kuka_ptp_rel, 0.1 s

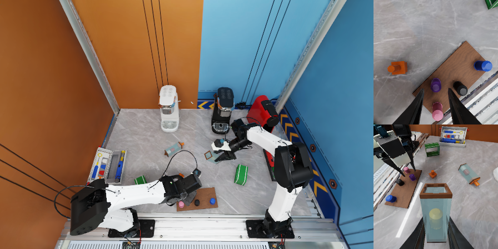R joints 16 108 79 -59 -52 -88, 299 -84 120, -20 76 -61, 97 26 0, 36. L joints -67 77 42 -31 -11 -25, 146 55 59, 33 -27 -90, -64 -77 0, 45. Camera -123 59 877, 64 1 -76, 1 -100 0

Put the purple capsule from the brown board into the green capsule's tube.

R: GRIP(0.0)
L: PTP_REL {A1 0.00, A2 0.14, A3 -0.29, A4 0.52, A5 0.00, A6 0.00}
L: GRIP(45.4)
